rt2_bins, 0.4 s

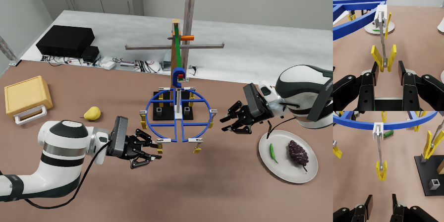R 540 -187 218, -10 70 -71, 99 14 0, 37. L 384 52 234, 13 -90 -41, -99 -14 -1, 37. Camera 147 -15 839, 56 9 -82, 15 -99 0

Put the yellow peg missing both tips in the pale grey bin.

0 128 128 128 128 128 128 149 128 128 128 128 128 128 148
